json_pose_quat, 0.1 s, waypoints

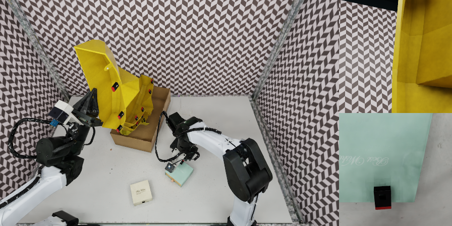R 296 -110 83, 9 5 -99, 57 82 10, 27. L 297 166 471, 65 -39 65, -44 -89 -9, 3. Camera -117 -60 870, 64 1 -77, 0 -100 0
{"right": {"position": [0.296, -0.110, 0.083], "rotation": [0.036, 0.298, 0.953, 0.039], "gripper": 0.027}, "left": {"position": [0.297, 0.166, 0.471], "rotation": [0.189, 0.396, -0.133, 0.889], "gripper": 0.003}}

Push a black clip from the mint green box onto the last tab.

{"right": {"position": [0.295, -0.111, 0.073], "rotation": [0.027, 0.299, 0.954, 0.029], "gripper": 0.028}, "left": {"position": [0.296, 0.167, 0.471], "rotation": [0.190, 0.392, -0.135, 0.890], "gripper": 0.000}}
